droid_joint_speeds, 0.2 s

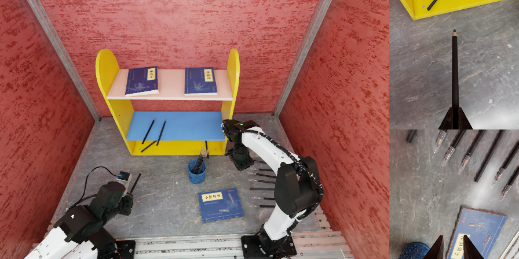R joints 19 97 80 -76 8 87, 280 -233 137, -2 -16 -99, -93 -37 7, 23. L joints -37 29 28 -51 -17 -17, 173 235 129, 65 -13 -75, -24 -97 -3, 7. Camera -125 -22 855, 66 -2 -75, -3 -100 0

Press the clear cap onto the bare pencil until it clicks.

[0.48, 0.03, 0.04, 0.00, -0.07, 0.07, 0.76, 0.01, 0.01, 0.00, 0.00, 0.01, -0.02, 1.00]
